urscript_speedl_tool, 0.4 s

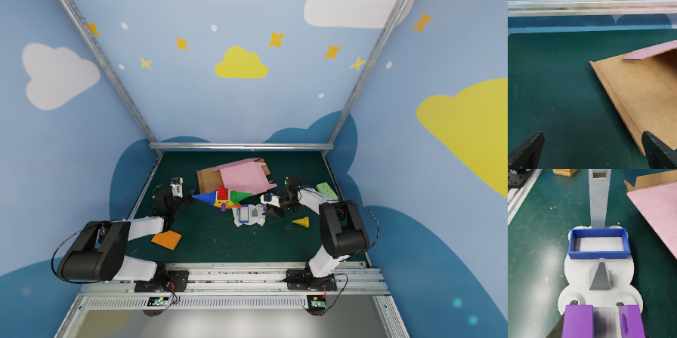R 63 724 331, -82 57 -5, -5 0 100, 33. L -347 722 438, 4 44 90, 100 -2 -4, 92. Camera 800, 1 78 63, 100 -2 0

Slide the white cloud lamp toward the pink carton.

speedl(in_tool([-0.009, 0.022, -0.012, 0.09, 0.00, -0.04]), a=5) # right
rq_move(255) # right
speedl(in_tool([0.000, 0.000, 0.000, 0.00, 0.00, 0.00]), a=5) # left
rq_move(0) # left
